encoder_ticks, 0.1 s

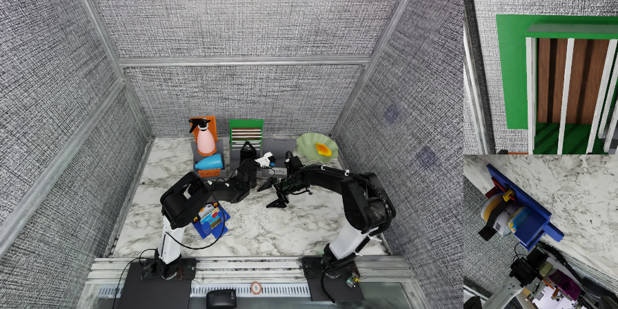R joints 17 98 55 -37 -60 54, 249 -75 108, -17 85 -50, -58 -50 -65, 78. L joints -49 114 65 52 -50 92, 432 -5 232, 100 -1 3, 3 0 -100, 50. Camera -156 56 856, 66 1 -75, -1 -100 -2
2241,3161,2673,1626,1364,2664,78,1487,3345,2788,2642,1483,3098,50

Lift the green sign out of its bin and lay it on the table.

2241,3161,2673,1626,1364,2664,78,1494,3355,2805,2631,1491,3095,50
